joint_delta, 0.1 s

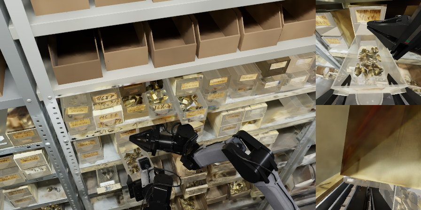R joints 34 139 85 64 -38 93, 454 179 107, 31 94 13, 7 12 -99, 5. L joints -29 84 19 40 -34 -15, 349 174 41, 92 14 -35, 15 -99 -1, 83. Camera -183 255 979, 65 -17 -74, -25 -97 0

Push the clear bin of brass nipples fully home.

R493493483472502497497 L485498481540498503490
